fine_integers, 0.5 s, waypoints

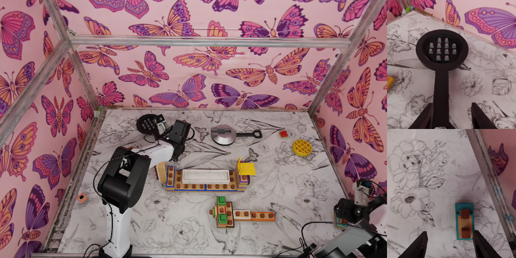R 168 -480 84, 41 -9 -91, -35 -93 -7, 57. L 497 195 91, 73 38 -56, 50 -86 7, 48. Camera -116 71 879, 64 -1 -77, 0 -100 1
16774,-47965,8445,30023,-5672,6797,5746,49716,19501,9086,-25202,-7331,-13617,4789

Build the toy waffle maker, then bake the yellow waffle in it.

15136,-50092,5580,28875,-4564,8648,5728,49911,21096,7630,-24671,-6948,-13150,4854
